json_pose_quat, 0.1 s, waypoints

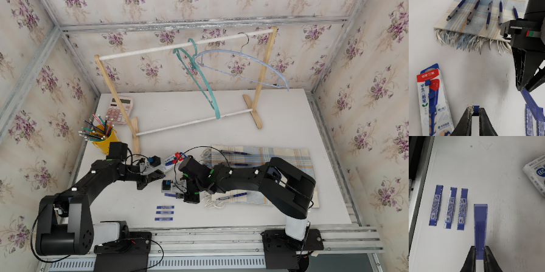R 161 109 51, -5 63 -77, 100 8 0, 10. L 228 176 95, 18 -77 -61, -97 -23 0, 10. Camera -129 -7 923, 54 1 -84, -1 -100 -2
{"right": {"position": [0.161, 0.109, 0.051], "rotation": [0.247, -0.638, -0.694, -0.227], "gripper": 0.010}, "left": {"position": [0.228, 0.176, 0.095], "rotation": [0.272, 0.705, -0.557, 0.344], "gripper": 0.010}}

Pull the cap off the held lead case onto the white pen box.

{"right": {"position": [0.156, 0.129, 0.036], "rotation": [0.089, -0.693, -0.710, -0.088], "gripper": 0.000}, "left": {"position": [0.288, 0.201, 0.050], "rotation": [0.195, 0.802, -0.453, 0.336], "gripper": 0.005}}
